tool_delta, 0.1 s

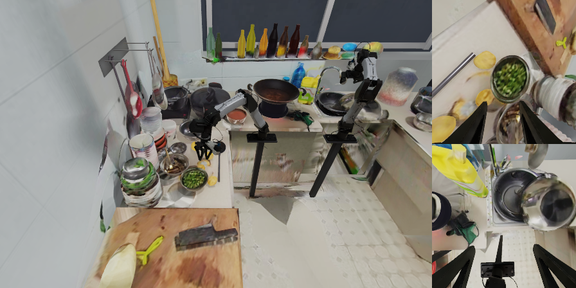R 934 710 1436, 2 89 45, 100 0 -4, 92. L -75 874 848, -12 82 -55, -66 -48 -57, 53. Camera 1019, 0 67 74, 100 1 0

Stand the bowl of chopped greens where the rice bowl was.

R500500500 L500481543503499504501
